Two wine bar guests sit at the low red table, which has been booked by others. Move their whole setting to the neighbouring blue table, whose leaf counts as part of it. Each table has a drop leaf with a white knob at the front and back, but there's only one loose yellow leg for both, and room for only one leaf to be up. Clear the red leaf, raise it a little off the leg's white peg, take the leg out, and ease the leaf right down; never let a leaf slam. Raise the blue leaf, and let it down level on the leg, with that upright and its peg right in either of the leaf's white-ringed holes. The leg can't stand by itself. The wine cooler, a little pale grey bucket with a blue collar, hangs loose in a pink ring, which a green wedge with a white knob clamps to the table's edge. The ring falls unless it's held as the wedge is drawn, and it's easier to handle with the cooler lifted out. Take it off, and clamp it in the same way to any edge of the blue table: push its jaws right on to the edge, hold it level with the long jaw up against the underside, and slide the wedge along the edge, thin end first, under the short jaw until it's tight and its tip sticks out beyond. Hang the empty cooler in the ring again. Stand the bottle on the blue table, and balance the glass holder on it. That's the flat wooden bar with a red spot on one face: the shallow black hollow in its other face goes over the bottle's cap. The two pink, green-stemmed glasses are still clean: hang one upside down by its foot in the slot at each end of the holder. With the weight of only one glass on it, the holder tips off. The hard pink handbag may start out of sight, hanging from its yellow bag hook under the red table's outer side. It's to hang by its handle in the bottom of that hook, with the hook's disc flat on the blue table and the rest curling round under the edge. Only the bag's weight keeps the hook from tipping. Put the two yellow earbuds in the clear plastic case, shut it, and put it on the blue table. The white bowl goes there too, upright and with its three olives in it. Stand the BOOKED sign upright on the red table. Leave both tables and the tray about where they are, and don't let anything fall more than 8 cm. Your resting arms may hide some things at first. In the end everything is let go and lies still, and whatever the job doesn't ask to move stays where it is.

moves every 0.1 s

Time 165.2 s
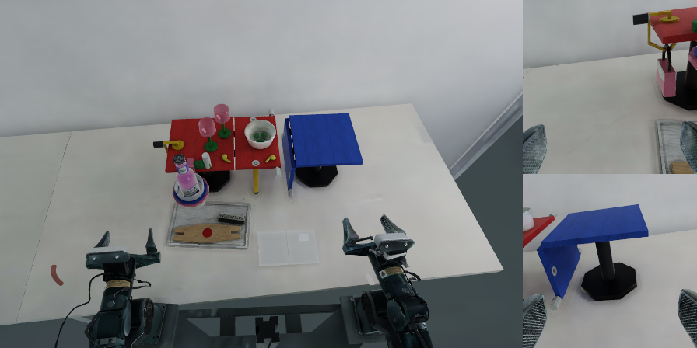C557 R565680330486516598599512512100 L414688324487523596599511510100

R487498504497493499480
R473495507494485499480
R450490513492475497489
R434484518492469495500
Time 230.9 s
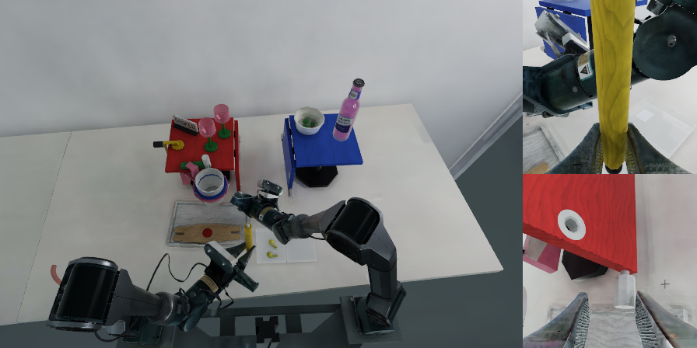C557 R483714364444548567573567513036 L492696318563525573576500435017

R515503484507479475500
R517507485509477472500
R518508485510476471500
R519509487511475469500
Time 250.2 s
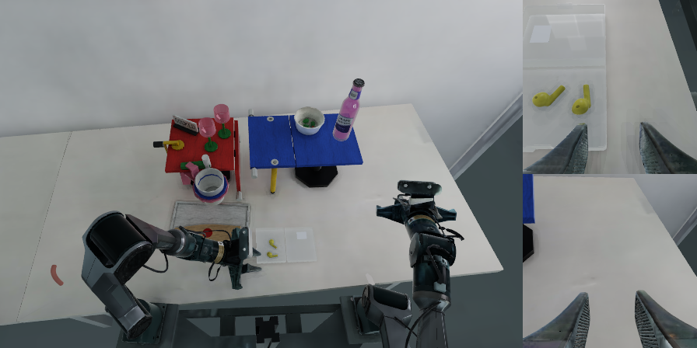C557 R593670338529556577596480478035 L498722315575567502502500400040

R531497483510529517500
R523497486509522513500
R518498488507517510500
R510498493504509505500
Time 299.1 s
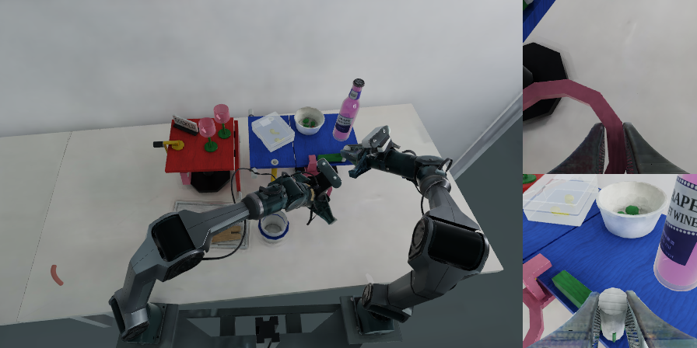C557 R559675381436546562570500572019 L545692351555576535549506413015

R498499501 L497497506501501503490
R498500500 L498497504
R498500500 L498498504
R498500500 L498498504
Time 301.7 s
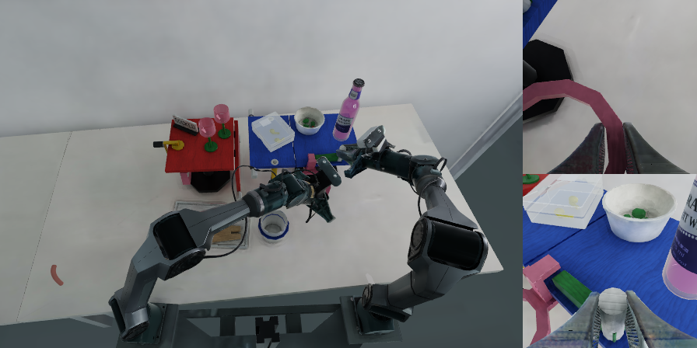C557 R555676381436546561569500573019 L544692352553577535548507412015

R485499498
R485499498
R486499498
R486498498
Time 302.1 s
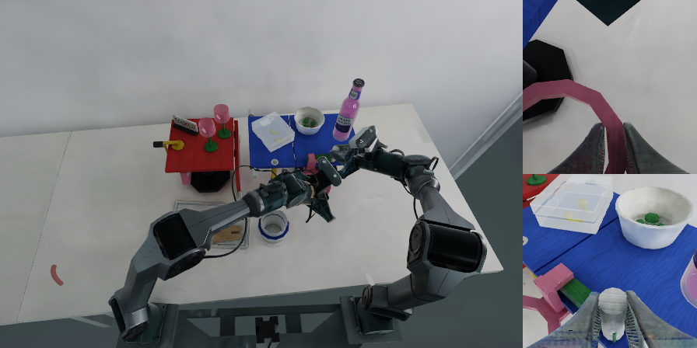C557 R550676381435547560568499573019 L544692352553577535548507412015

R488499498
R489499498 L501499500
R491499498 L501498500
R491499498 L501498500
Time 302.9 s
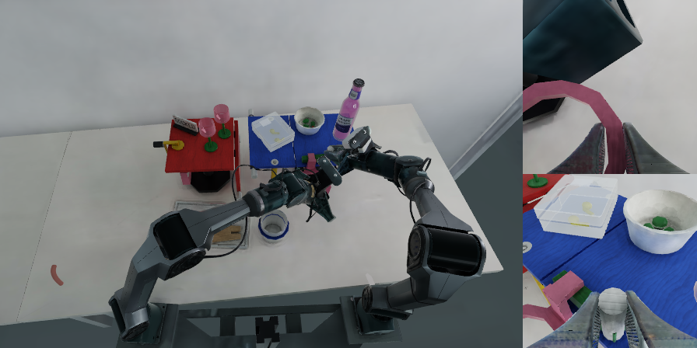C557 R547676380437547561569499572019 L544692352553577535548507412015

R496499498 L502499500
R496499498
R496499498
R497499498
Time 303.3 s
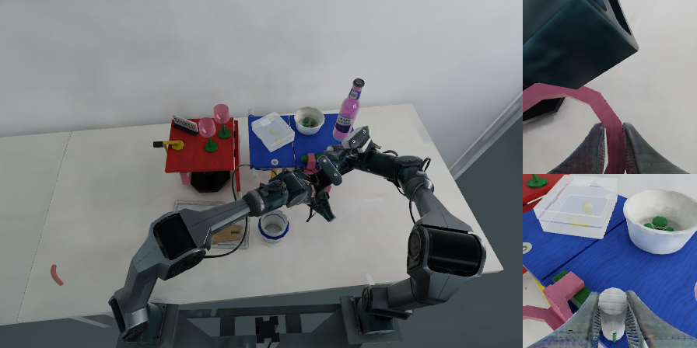C557 R547676381437547562570499572019 L544691352553577535548507412015

R497499498
R497499498
R498499498
R498499498
R498499499
R499499499
R499499499
R499499499
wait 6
R501500500500500500528 L500500500
R503500502500500500528 L500499500
R503500502500500500522
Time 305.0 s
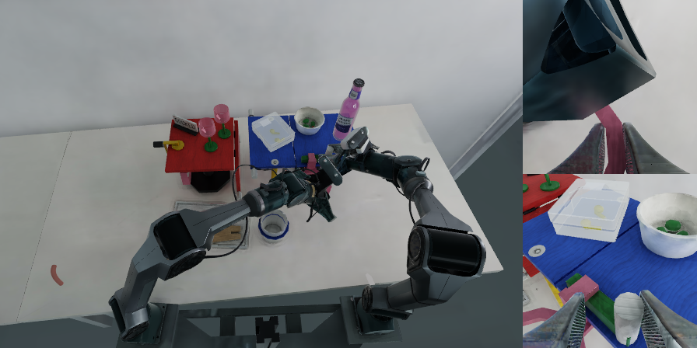C557 R544675379433546558566502575043 L544691352553577535548507412015

R510501507501503498505
R512502508501504497500
R512502508501505497500
R519499504501504497500
R526496500501505497500
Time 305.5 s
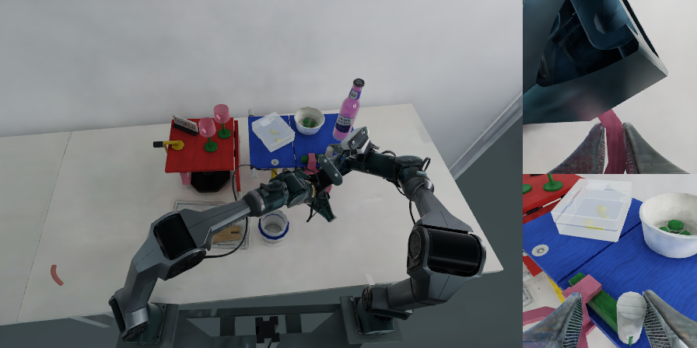C557 R545675378433546558566502575046 L544691352553577535547507412015

R533492495501504497500
R536490492501504497500
R533491493501504498500
R529493495501504498500
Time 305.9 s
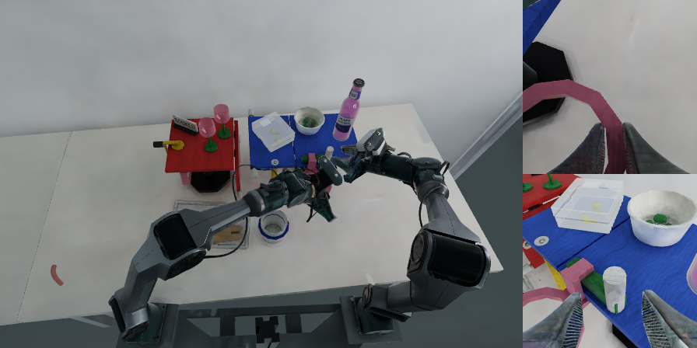C557 R553672374433546558566502575046 L544691352553577535547507412015

R521496499501504498500
R515498503501504497500
R511500505501504497500
R511500506501504497500
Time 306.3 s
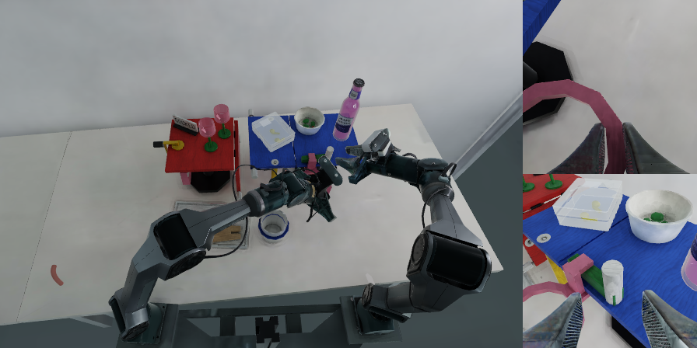C557 R555671373433546558566502575046 L544691352553577535547507412015

R511500506502504498500
R511500506502504498500
R509501506501504498500
R507501505501503498500
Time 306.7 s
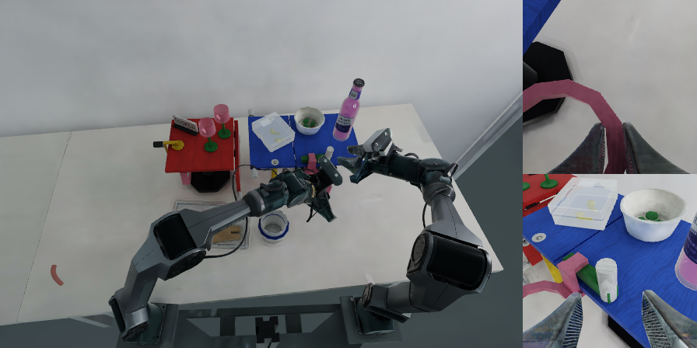C557 R556671374434547559568501574046 L544691352553577535547507412015

R505500504
R503501502
R501501501
hold
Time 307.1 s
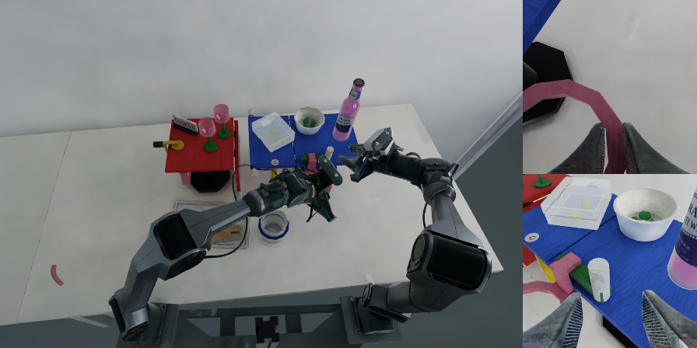C557 R557671375436547561569500573046 L544691352553577535547507412015

hold
hold
L500500500500500500528
L500499500500500500528
L499500499500499500522
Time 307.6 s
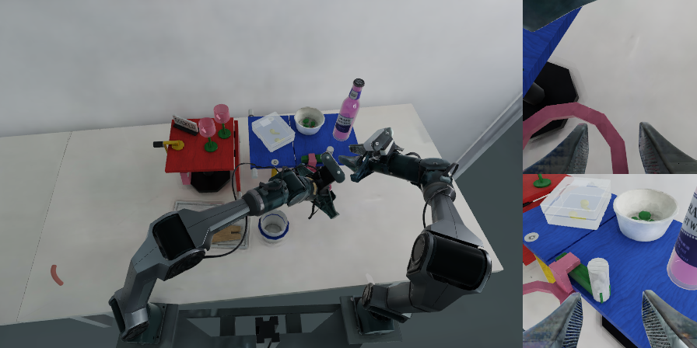C557 R557671375436547561569500573046 L547686354558572538546510412041

L492513495495498504500
L489514493494498506500
L488506491494498506500
L486495491495498505500
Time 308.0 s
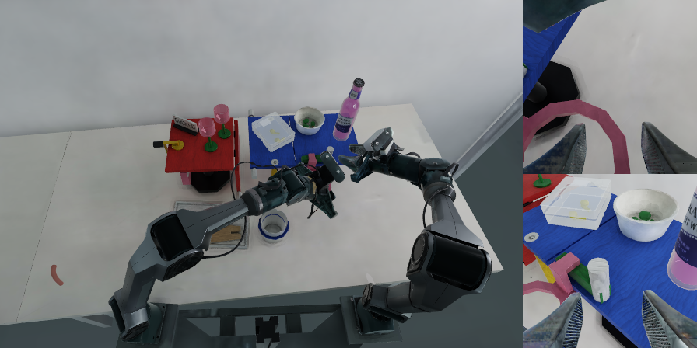C557 R557671375436547561569500573046 L545686353556574538546510412042

L486486490496498503500
L488484491496498502500
L490485492497499501500
L493494494497499501500
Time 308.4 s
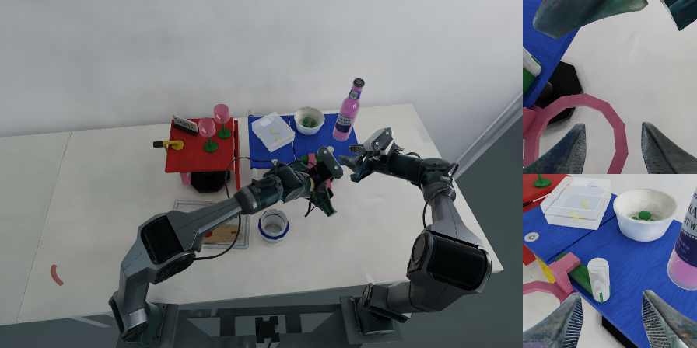C557 R557671375436547561569500573046 L542679351556574538546510412042

L495500495497499502500
L496505496497499502500
L496506496496499502500
L497506497497499502500
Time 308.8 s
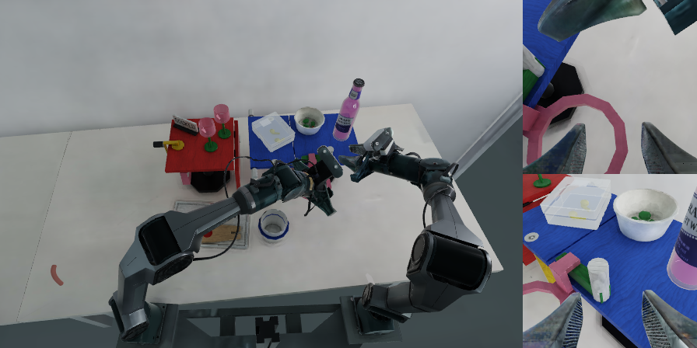C557 R557671375436547561569500573046 L542678351555574538546510412042

L497506497497499502500
L498505497497499502500
L499504498
L500503498
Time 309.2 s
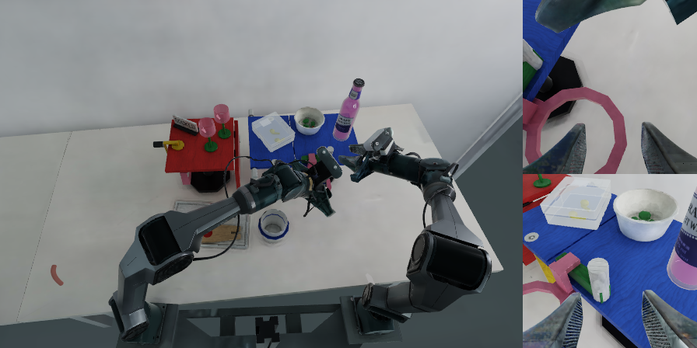C557 R557671375436547561569500573046 L541679350554576537547509412042

L501502499
L501502500
L501502500
L501502500
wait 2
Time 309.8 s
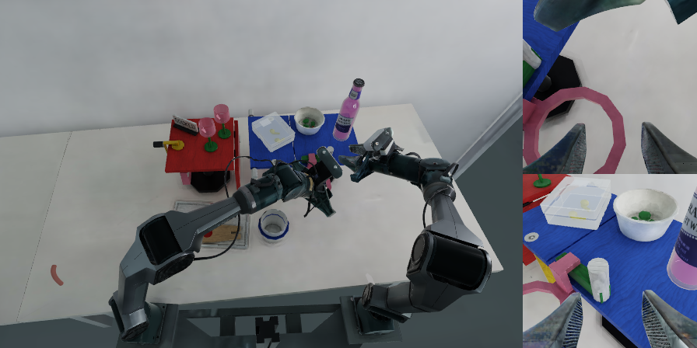C557 R557671375436547561569500573046 L541679350554576536547509412042

hold
hold
hold
R509500493496507498500 L493503499504499500540
R518501485492513497500 L485507500508498500540
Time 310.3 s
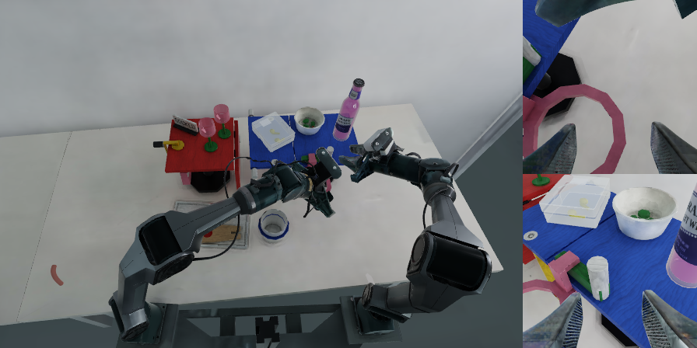C557 R558671374438549561570500571046 L540681350553576537548509413066

R531501473487525495500 L473509500515499497540
R541501465485533494500 L466506500520500494523
R548502459486540494500 L461508497521506490510
R551502457488543494500 L460512494519511488500
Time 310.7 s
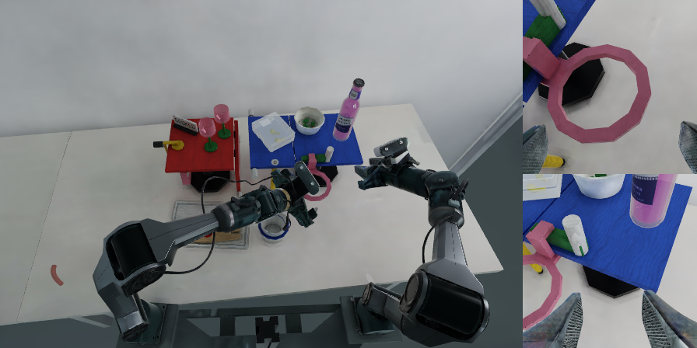C557 R570671363464562570590502544046 L527686349556566550548523415098

R552501456493545496500 L461517488511517486500
R552499455497545496500 L460521486504519485500
R552498454502545497500 L460523480495522486500
R553497453506545497500 L459524474489523487500
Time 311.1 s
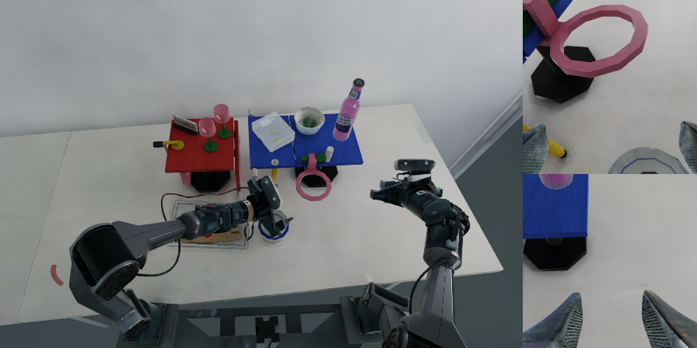C557 R586671348503566575600498497046 L513694347573555541536520409098

R549497457509541497500 L463527474485522492500
R544496460510537497500 L467530476485519497500
R535496469510529497500 L476527481487515500500
R527495476509522497500 L481526483489512502500
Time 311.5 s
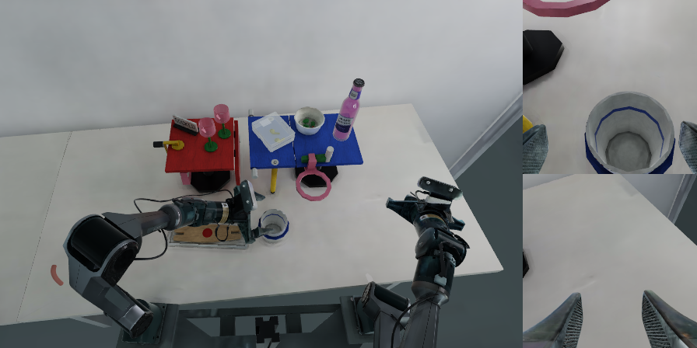C557 R599670336533559573592498460046 L503702342581555520520505402098

R517494486507513497500 L488517487493508502500
R509496493504507498500 L494510489496505501500
R505496497503503499500 L497506491497503500500
R503496499503502499500 L498504492
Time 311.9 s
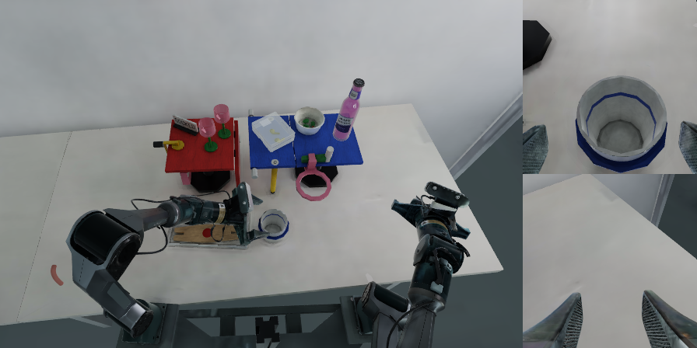C557 R602670334540557572588498453046 L501704341581557515516502401098

R502497500 L498504493
R501497500 L498505493
R502497500 L498504494
R501498500 L499503496
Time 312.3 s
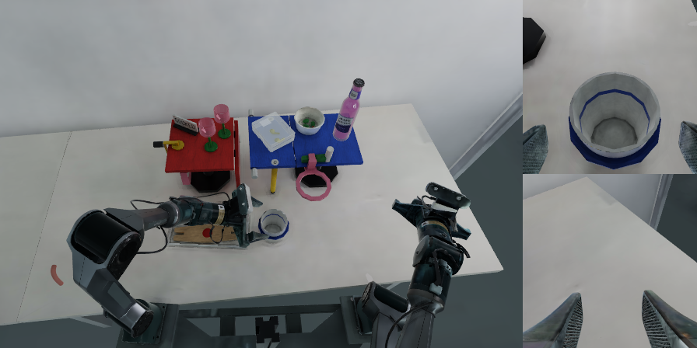C557 R602669334541555573588498452046 L501705339581557512515500401098

L499501498
hold
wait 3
L509505501
L518510502501500501500
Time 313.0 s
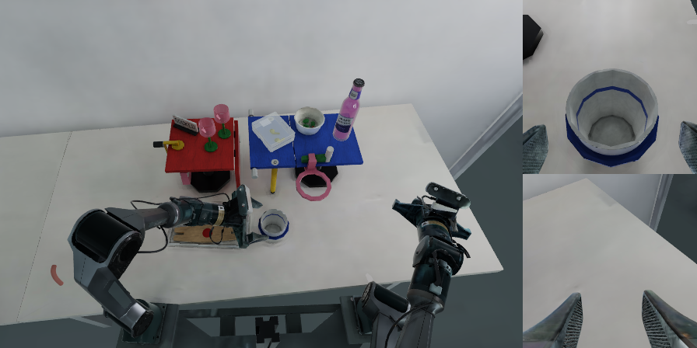C557 R602669334541555573588498452046 L501707339581557511515499401098

L523512504
L525511506
L521508508503498500500
L518507508502498499500
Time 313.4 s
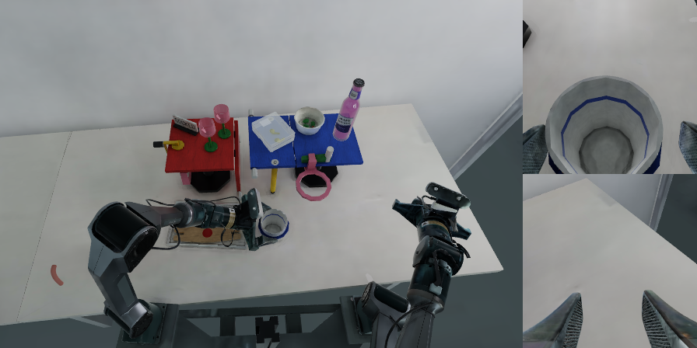C557 R602669334541555573588498452046 L507711338581558510514498401098

L512503508
L507500507
L505498506
L504497505
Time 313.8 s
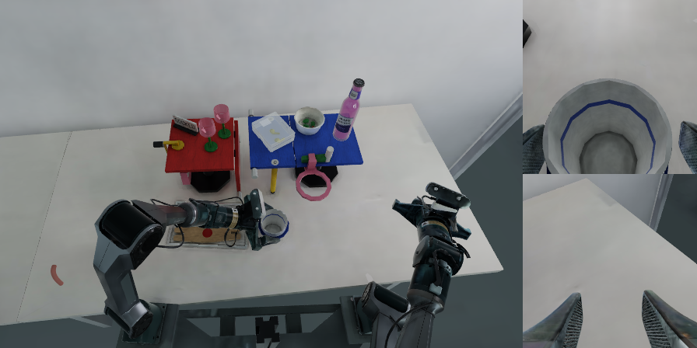C557 R602669334541555573588498452046 L509712339581557511515498401098

L504497505
L504497504
L503497504
L501499502
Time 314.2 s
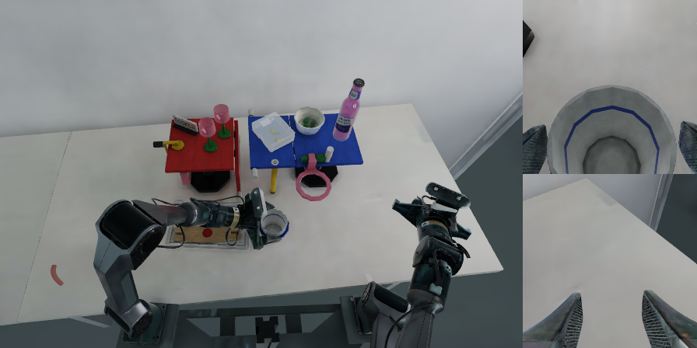C557 R602669334541555573588498452046 L510712340581557512515499401098

hold
hold
hold
L500500500501500501469
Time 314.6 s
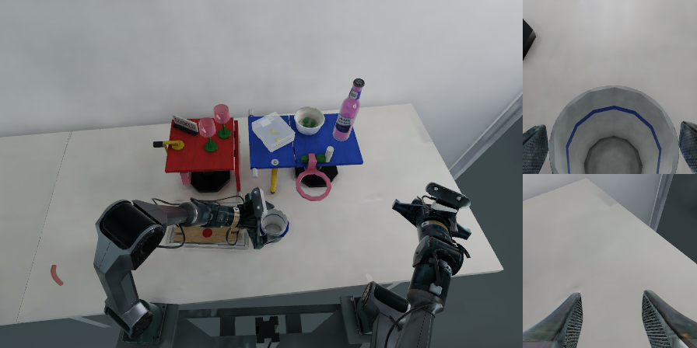C557 R602669334541555573588498452046 L510712340581557513515500401092

L500500500501500500469
L500500500500500500481
L500499500500501500488
L500499500500500500488
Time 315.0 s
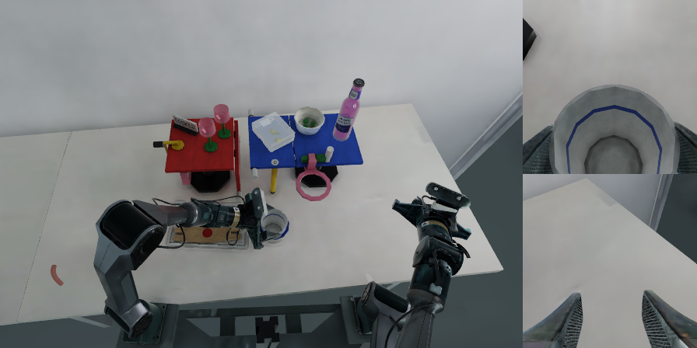C557 R602669334541555573588498452046 L510712340581557513515501401079

L500499500500500500488
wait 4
L500489500
L500478500
L499458505507491501490
L499444509513482501490
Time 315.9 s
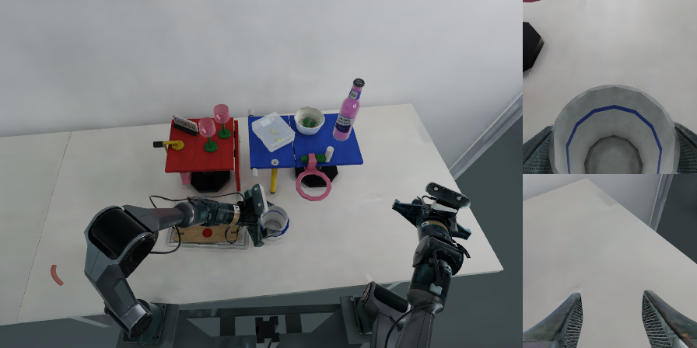C557 R602669334541555573588498452046 L510704341579558519519505402079

L499435514513472500490
L496435516509465498490
L496432519503463496490
L498426521501465495490
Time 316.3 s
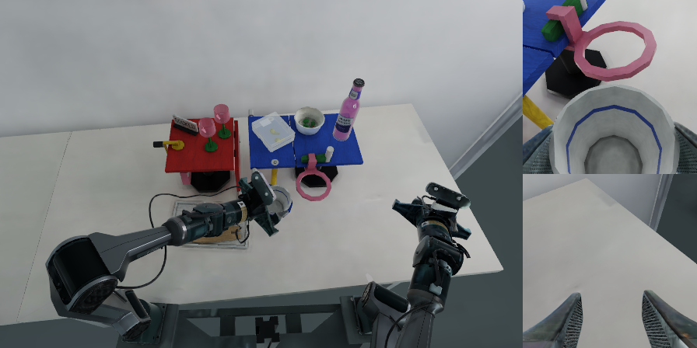C557 R602669334541555573588498452046 L511682347567553552552516416079

L513427521498472495490
L526432520496478495490
L544457519492486496490
L555481519490491497490
